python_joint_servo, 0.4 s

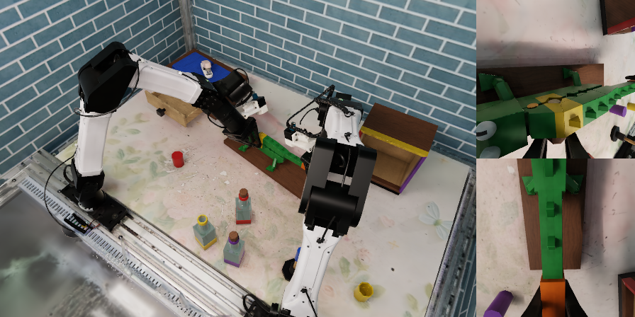R joints 17 120 97 -64 -9 -64, 390 -158 85, 2 17 -99, 99 -16 -1, 18. L joints -26 114 76 -20 25 -27, 394 26 74, 24 -59 -77, -19 -81 56, 19. Camera -164 -296 817, 51 35 -78, 57 -82 0
right.servo_j([0.299, 2.090, 1.699, -1.115, -0.158, -1.112])
right.gripper.move(0.018)
left.servo_j([-0.459, 1.997, 1.323, -0.341, 0.436, -0.475])
left.gripper.move(0.019)

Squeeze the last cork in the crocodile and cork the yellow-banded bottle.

right.servo_j([0.305, 2.069, 1.864, -1.321, -0.220, -1.094])
right.gripper.move(0.014)
left.servo_j([-0.451, 1.997, 1.310, -0.319, 0.471, -0.489])
left.gripper.move(0.007)
